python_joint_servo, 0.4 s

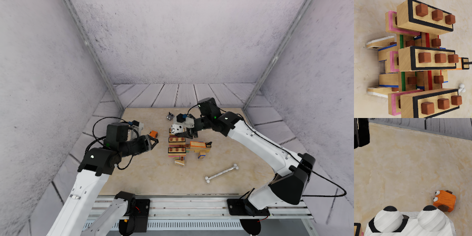R joints 39 95 93 -38 -37 -43, 290 56 309, 10 85 -52, 97 2 22, 58. L joints -11 52 63 -55 28 -33, 230 178 285, 52 -58 -63, -4 -75 66, 52. Camera -43 62 784, 65 0 -76, 0 -100 0
right.servo_j([0.679, 1.653, 1.626, -0.670, -0.650, -0.745])
right.gripper.move(0.058)
left.servo_j([-0.191, 0.916, 1.092, -0.956, 0.494, -0.569])
left.gripper.move(0.052)

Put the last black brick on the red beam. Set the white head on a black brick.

right.gripper.move(0.017)
left.servo_j([-0.196, 0.870, 0.984, -0.869, 0.422, -0.596])
